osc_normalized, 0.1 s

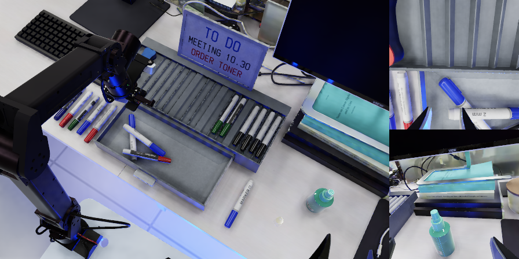R 241 -256 164, 98 19 -8, 18 -97 -17, 88. L 337 340 96, 12 0 -99, -2 -100 0, 26. Camera 25 -26 867, 38 21 -90, 48 -88 0

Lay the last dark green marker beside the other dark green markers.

[0.000, 0.000, 0.000, 0.000, 0.000, 0.000, -1.00, -0.039, 0.098, -0.014, 0.002, -0.001, 0.007, 0.39]
